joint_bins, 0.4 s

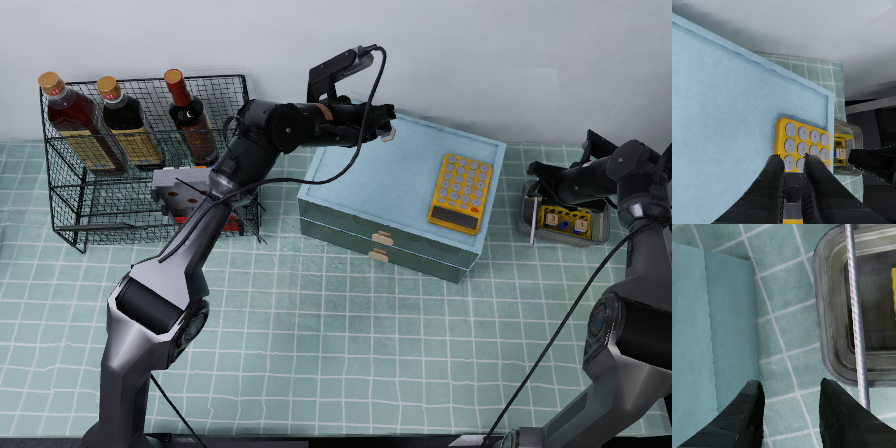R joints -21 108 -89 20 61 -3, 432 -374 153, 31 21 -93, -35 -88 -31, 23. L joints -31 123 -131 -28 53 -25, 465 -75 304, 43 -68 -60, -17 -71 68, 6. Camera -1 1 937, 43 -1 -90, 0 -100 1

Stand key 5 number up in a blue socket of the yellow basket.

133 96 145 182 132 137 59 142 127 116 77 131 117 4
